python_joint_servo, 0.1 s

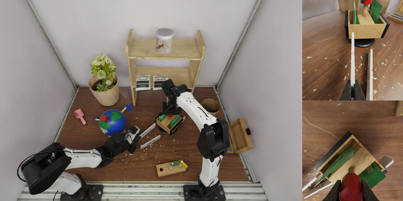R joints 24 108 102 -68 6 21, 383 -153 153, 24 0 -97, 3 -100 0, 30. L joints -46 84 22 37 0 0, 263 30 83, 62 -66 -43, -73 -68 0, 6. Camera -125 -42 883, 64 0 -77, 0 -100 0
right.servo_j([0.418, 1.892, 1.777, -1.191, 0.096, 0.373])
right.gripper.move(0.030)
left.servo_j([-0.808, 1.469, 0.387, 0.639, 0.002, 0.006])
left.gripper.move(0.006)

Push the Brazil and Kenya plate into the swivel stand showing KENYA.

right.servo_j([0.418, 1.905, 1.779, -1.198, 0.095, 0.371])
right.gripper.move(0.014)
left.servo_j([-0.794, 1.507, 0.398, 0.678, -0.024, -0.007])
left.gripper.move(0.000)
